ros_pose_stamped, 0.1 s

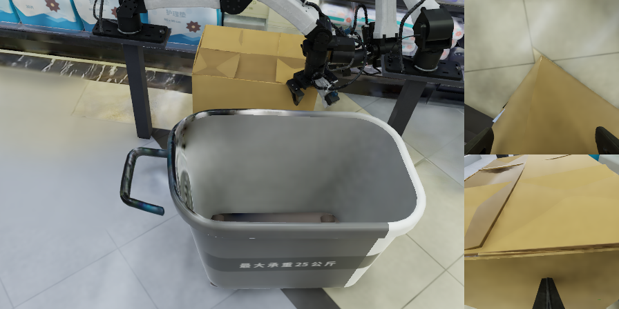R 203 -162 237, -7 95 -32, 99 3 -14, 0. L 44 -129 235, 2 -4 -100, -60 80 -5, 94. Camera -1044 0 1203, 64 6 -76, 14 -99 4
right_pose: {position: {x: 0.2033, y: -0.1624, z: 0.2374}, orientation: {x: -0.593, y: -0.553, z: -0.365, w: 0.456}}
right_gripper: {position: 0.0000}
left_pose: {position: {x: 0.0442, y: -0.1287, z: 0.2347}, orientation: {x: -0.317, y: 0.948, z: -0.023, w: 0.004}}
left_gripper: {position: 0.0940}

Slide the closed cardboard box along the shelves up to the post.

right_pose: {position: {x: 0.2002, y: -0.1418, z: 0.2424}, orientation: {x: -0.529, y: -0.573, z: -0.387, w: 0.492}}
left_pose: {position: {x: 0.0448, y: -0.0957, z: 0.2260}, orientation: {x: -0.323, y: 0.946, z: 0.028, w: 0.019}}
